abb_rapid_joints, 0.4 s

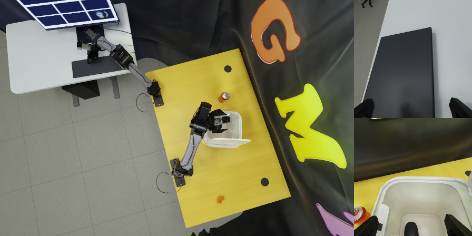R joints 56 105 118 -68 59 50, 350 -58 325, 87 -25 -43, -27 -96 0, 83. L joints 125 140 121 -43 -48 -32, -423 699 63, -79 -17 -58, 3 95 -32, 92. Camera 59 -96 1330, 3 13 -99, 96 -27 0
T_ROB_R: MoveAbsJ [55.6,104.6,118.4,-68.0,59.4,50.4], vmax, fine, tool0;
T_ROB_R: g_MoveTo 82.6;
T_ROB_L: MoveAbsJ [124.9,140.0,120.6,-42.9,-48.2,-32.4], vmax, fine, tool0;
T_ROB_L: g_MoveTo 91.5;

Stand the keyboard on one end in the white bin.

T_ROB_R: MoveAbsJ [55.6,105.0,118.6,-68.0,59.4,49.9], vmax, fine, tool0;
T_ROB_R: g_MoveTo 82.9;
T_ROB_L: MoveAbsJ [125.4,143.0,115.6,-35.1,-48.2,-31.9], vmax, fine, tool0;
T_ROB_L: g_MoveTo 92.0;
